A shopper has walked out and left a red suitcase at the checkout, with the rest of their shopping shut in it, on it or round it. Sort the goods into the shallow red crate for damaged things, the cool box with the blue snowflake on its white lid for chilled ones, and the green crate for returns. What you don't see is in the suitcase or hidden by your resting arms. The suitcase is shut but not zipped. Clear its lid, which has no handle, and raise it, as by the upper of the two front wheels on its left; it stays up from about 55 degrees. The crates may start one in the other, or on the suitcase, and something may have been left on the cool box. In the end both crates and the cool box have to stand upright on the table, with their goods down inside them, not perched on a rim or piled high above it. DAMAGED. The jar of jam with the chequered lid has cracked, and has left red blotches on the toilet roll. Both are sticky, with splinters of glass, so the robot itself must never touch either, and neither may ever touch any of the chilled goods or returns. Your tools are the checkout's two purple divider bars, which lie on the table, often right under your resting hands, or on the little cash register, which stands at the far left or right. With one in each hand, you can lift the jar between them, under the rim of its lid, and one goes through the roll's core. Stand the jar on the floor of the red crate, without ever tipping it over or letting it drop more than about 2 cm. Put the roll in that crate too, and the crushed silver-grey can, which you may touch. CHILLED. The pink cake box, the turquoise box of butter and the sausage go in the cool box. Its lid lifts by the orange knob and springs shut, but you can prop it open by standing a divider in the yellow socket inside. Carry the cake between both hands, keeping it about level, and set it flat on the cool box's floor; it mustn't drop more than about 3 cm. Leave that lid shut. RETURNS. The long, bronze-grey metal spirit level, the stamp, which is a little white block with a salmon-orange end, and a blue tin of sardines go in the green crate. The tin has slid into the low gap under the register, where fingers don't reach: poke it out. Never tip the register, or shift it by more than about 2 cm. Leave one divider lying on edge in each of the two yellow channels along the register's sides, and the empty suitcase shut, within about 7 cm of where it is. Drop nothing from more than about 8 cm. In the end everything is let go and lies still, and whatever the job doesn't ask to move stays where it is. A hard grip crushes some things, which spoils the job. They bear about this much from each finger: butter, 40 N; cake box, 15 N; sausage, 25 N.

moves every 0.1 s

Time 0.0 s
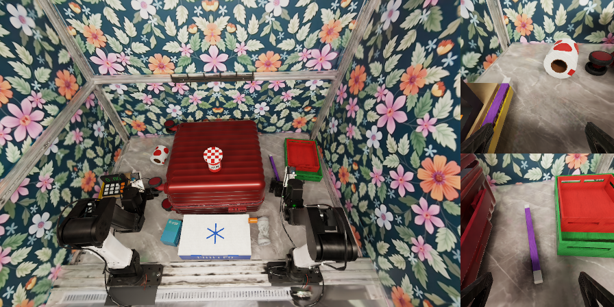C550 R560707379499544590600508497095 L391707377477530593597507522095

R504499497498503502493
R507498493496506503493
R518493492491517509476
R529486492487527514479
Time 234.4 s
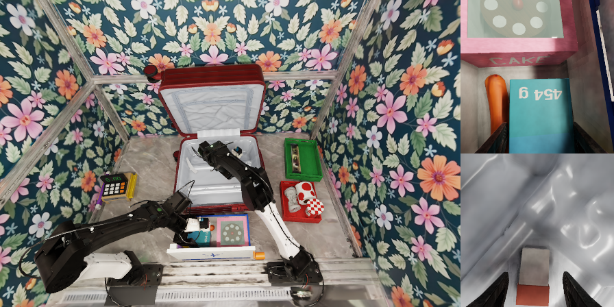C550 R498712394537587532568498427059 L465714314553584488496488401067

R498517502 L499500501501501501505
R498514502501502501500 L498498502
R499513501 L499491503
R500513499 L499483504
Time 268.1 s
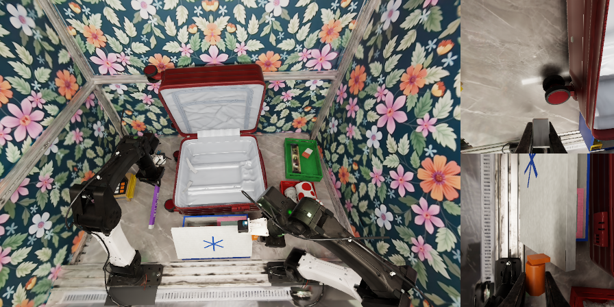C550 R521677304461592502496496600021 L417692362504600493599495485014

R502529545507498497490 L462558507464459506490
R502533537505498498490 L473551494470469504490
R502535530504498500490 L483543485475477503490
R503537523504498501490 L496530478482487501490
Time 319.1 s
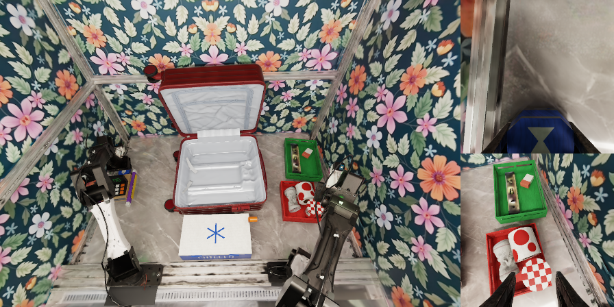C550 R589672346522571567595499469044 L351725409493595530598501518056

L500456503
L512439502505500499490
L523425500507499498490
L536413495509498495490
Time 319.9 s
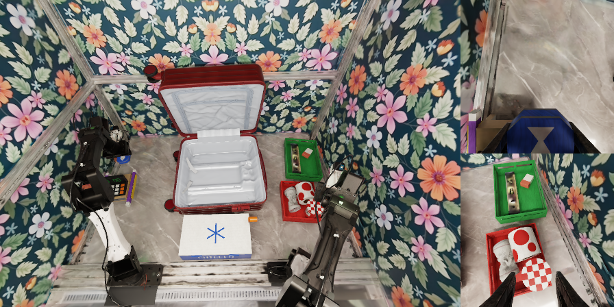C550 R589672346522571567595499469044 L368688404498592539598494519056

L557445476505506491490
L566462478502515494490
L573473480501522497490
L578482481501531501490
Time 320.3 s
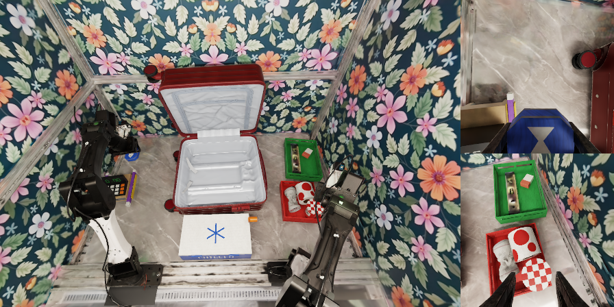C550 R589672346522571567595499469044 L388677398507591540599490505056

L579488479501537503490
L578489475502540505490
L576488473503542505490
L573488467505544505490
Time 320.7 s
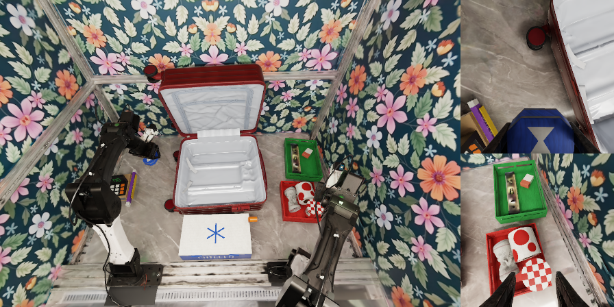C550 R589672346522571567595499469044 L410677392516593533596494472056

L570487463505545505490
L567489457506545505490
L565489455506546504490
L562491449506547503490
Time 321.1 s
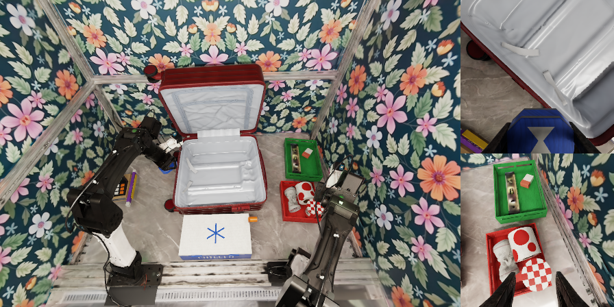C550 R589672346522571567595499469044 L433676380523594526574500432056

L559492447506548503490
L554493441506549502490
L551494438506550502490
L544496434506549501490
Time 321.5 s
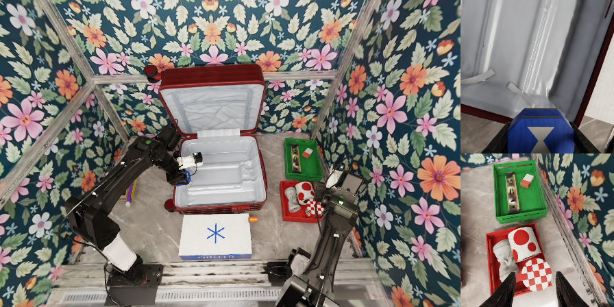C550 R589672346522571567595499469044 L454676359529595514527506404056

L540498432506549500490
L538505433503541499490
L539511437502534498490
L541521443499520497490
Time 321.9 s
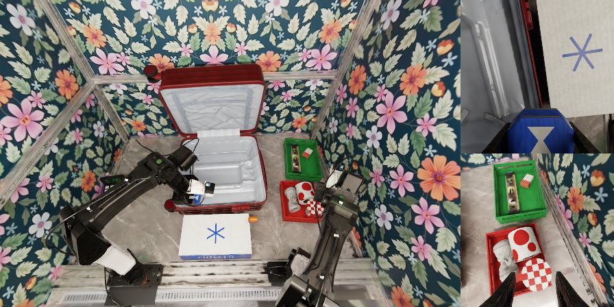C550 R589672346522571567595499469044 L464679339530595504488508401056

L544528449497510496490
L542532454496500495490
L540532458496493494490
L531522469498490494490
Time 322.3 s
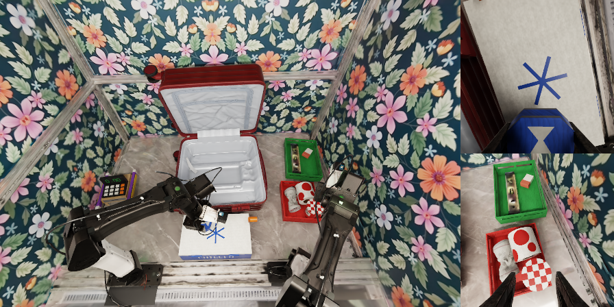C550 R589672346522571567595499469044 L476694318527596494477500403056

L525511480500490493490
L519499495501491493490
L514494502502494493490
L511492504502496495490
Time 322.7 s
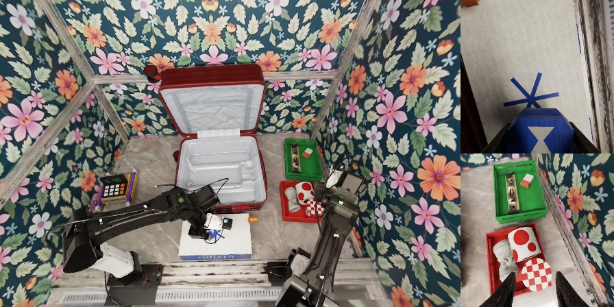C550 R589672346522571567595499469044 L479697314530595495483500401056

L508493503501498496490
L507494502501499497490
L506494502501499497490
L506494501501500497490
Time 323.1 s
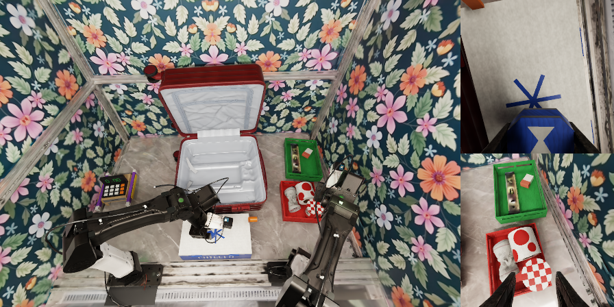C550 R589672346522571567595499469044 L480697315531595497485501401056

L505494501
L504495501
L503496501
L503496501
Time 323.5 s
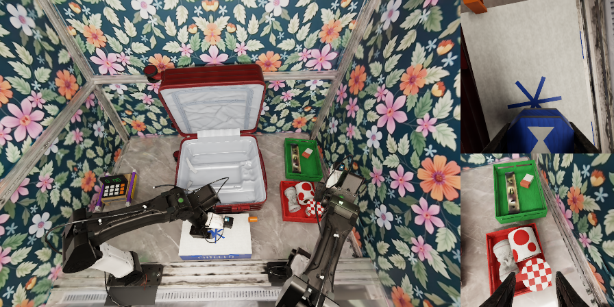C550 R589672346522571567595499469044 L481696315532595497485502401056

L502497500
L501498500
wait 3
L501505499
L501509499
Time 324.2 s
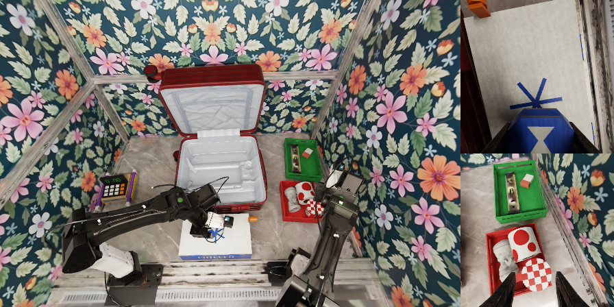C550 R589672346522571567595499469044 L481695315533594498485503401056

L501518499
L500528498499499501490
L498529497
L498525498
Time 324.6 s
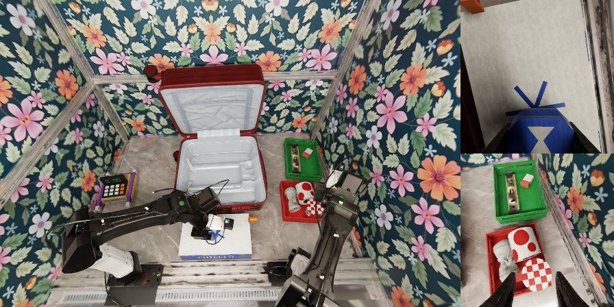C550 R589672346522571567595499469044 L482700315535594498485504401056

L500518499
L499517499
L497515499
L496515498499499503490
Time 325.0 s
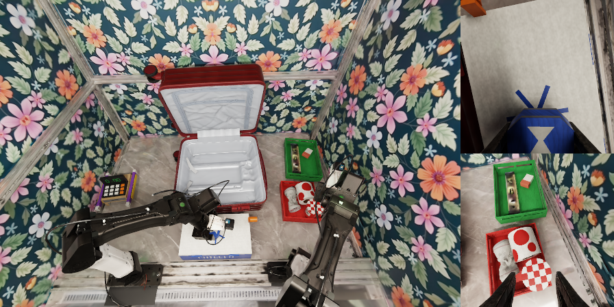C550 R589672346522571567595499469044 L483701316537593499486505401056

L495514498498499504490
L495514498498499504490
L495513498498499504490
L495513498498499504490
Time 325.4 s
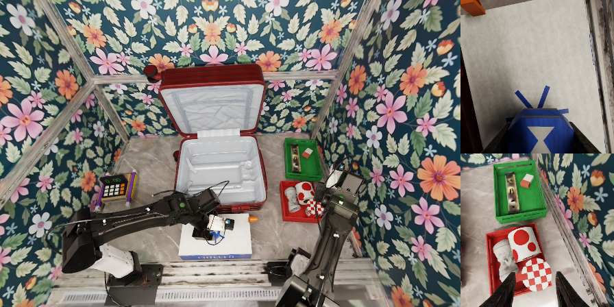C550 R589672346522571567595499469044 L483701316537593499486505401056

L495513498498500504490
L496510499499500503490
L498505500
hold
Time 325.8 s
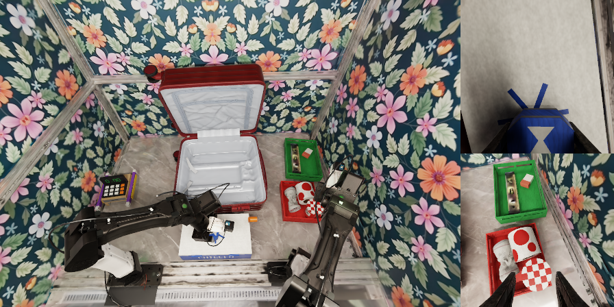C550 R589672346522571567595499469044 L482704315534594497486502401056

hold
hold
hold
L499500500500500500514
L500500500500500500513
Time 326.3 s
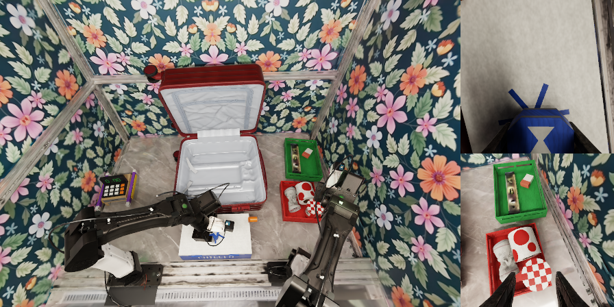C550 R589672346522571567595499469044 L482704315534594498486503401062

L500500500500500500511
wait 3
L499496500
L499493500
L499483500
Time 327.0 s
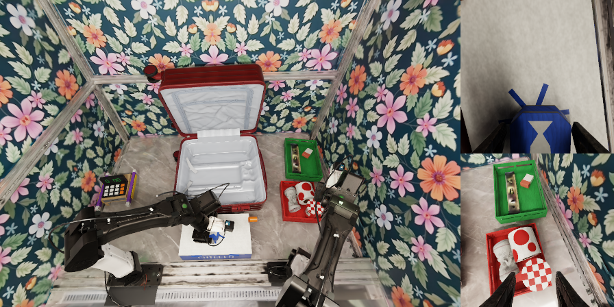C550 R589672346522571567595499469044 L482704315533594497486502401068

L499473500
L500463501500499499500
L499460502500498499500
L494452516497485494500
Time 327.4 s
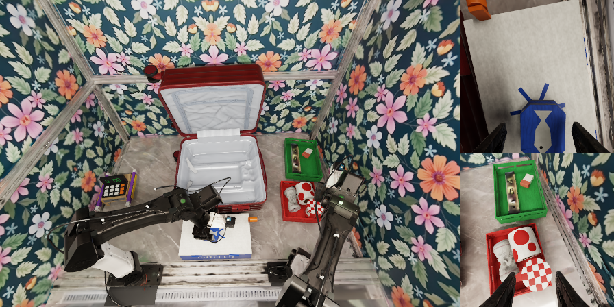C550 R589672346522571567595499469044 L483696316534594498487503401068

L490444531494471489500
R493501504499500503500 L485436544490459484500
R486502509498499505500 L483431547488455480500
R468505519494498511506 L480430543486455477505
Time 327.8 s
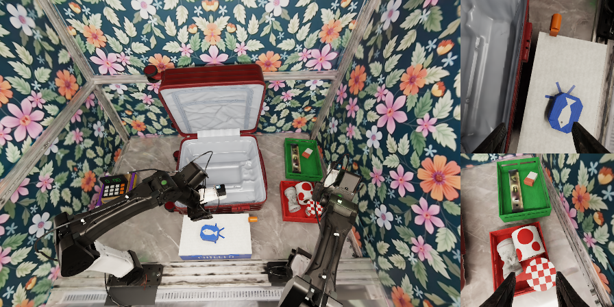C550 R587673347520572567596500471044 L479681330544589509521499402068

R455505526492499515506 L477430539486455476505
R443503529490501516508 L472429534486457474500
R440505526488504515505 L469428531487458472500
R436505517487506511508 L466429527488460471500
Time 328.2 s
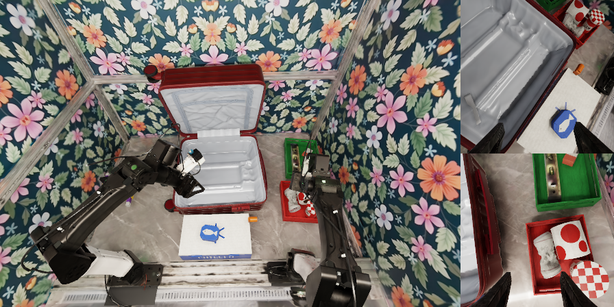C550 R564678358499583555597514481055 L467659347556577528566478428072

R437504511487508508505 L465429524489461470500
R436505504487509504507 L469434530492463468505
R437506499488509502505 L473439537494464468505
R438506492490509499508 L480446552498466467500
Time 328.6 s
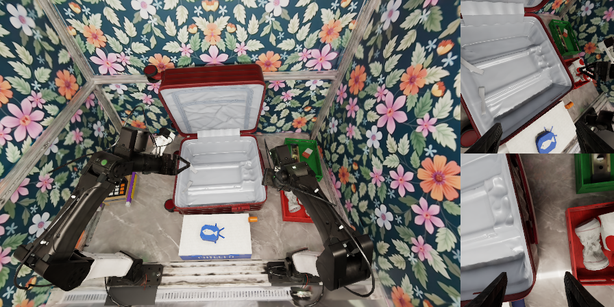C550 R538681359493590542597516482064 L454643358559565548581454464076

R439506488492509497506 L486447564503466466500
R440505482494509495508 L486447573507467463500
R441505479496509493505 L482446577510467462500
R444505473499508492507 L472441575513467459500
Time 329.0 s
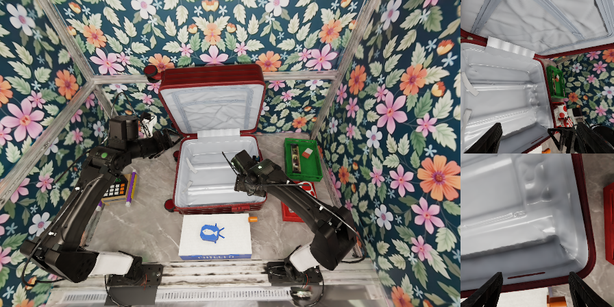C550 R514685353496594534598510484073 L447634378555546570570430491077

R447504469501507492505 L465438572515467457500
R452504464504507492508 L458433565517470454506
R453503462506506492505 L452429558520473452506
R457503457508505492508 L451430552522478453505
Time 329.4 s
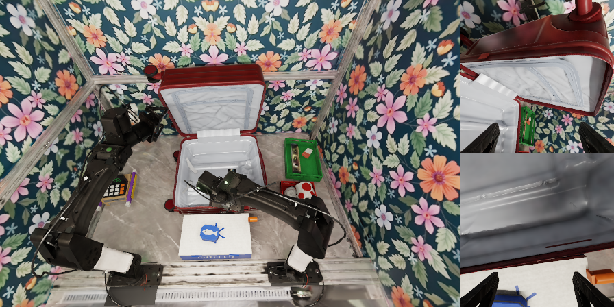C550 R493688338500594535599505487082 L434623398541518589538407502083

R459503455510505492505 L452431548523481455500
R466502454512504494507 L460441553522487462507
R471501454513504495505 L466449559521490469506
R483499467512504496500 L476454548519494478505
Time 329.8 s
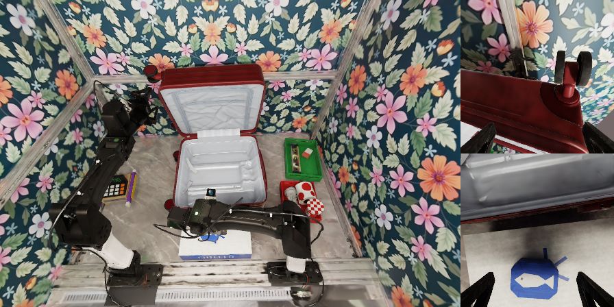C550 R477691320501591541600502491090 L422617419528497596505400495090

R491497479511505496500 L483458531517496485500
R502495496509505497500 L490459508515498491500
R507493504508505496500 L493457497515498494500
R509493508507504496500 L494461493513498497500
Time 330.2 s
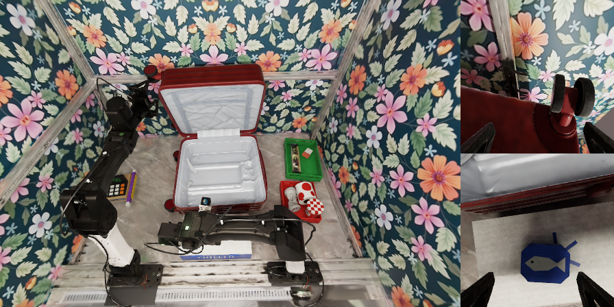C550 R474691315502590544599504489090 L420614426525489596496401490091

R508494507506503496500 L495467493511498498500
R507495506505502496500 L495470494510499499500
R507495506505501496500 L496471494510499499500
R506496505504501496500 L496474494509499500500
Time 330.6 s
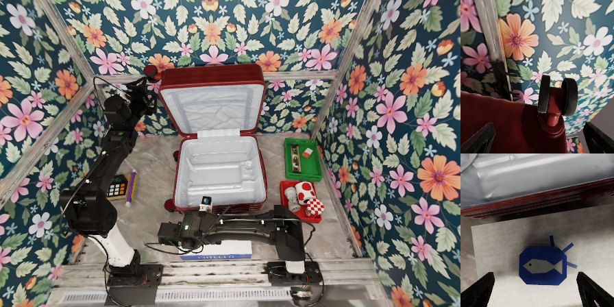C550 R475690316504588547599503487090 L419610425524484596495401484091

R505497503503500497500 L497483496506499500500
R503499501 L498492498
L499498499
hold
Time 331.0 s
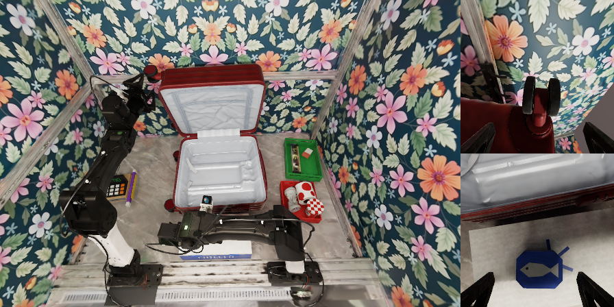C550 R476689317506587549599501487090 L419606424523479595495402480091

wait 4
R500504499
R500508499
R502520499
R502529498500501500500
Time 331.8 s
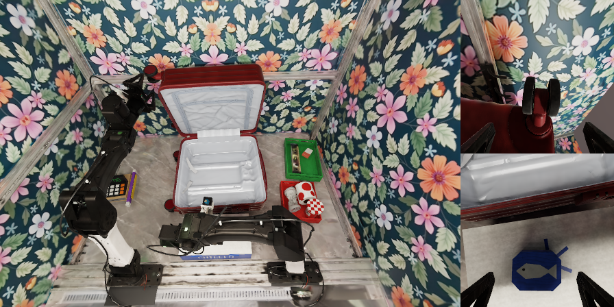C550 R477691316507587549599499487090 L419606424523479595495402480091

R501532498
R497529499500501503500
R494523500500501504500
R494518501500501504500
